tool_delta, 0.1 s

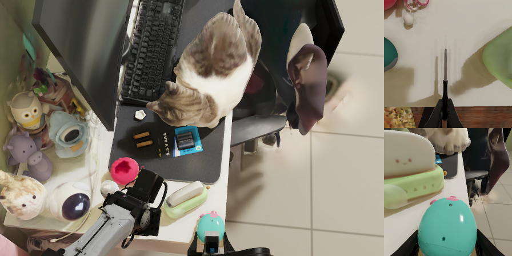R 47 1206 280, 1 30 95, 100 0 -1, 68. L -124 1185 308, 2 99 14, 99 -1 -11, 8. Camera 1219, 0 90 44, 100 0 0

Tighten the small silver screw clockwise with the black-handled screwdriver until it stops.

R500500500500500500494 L482500468499481499497
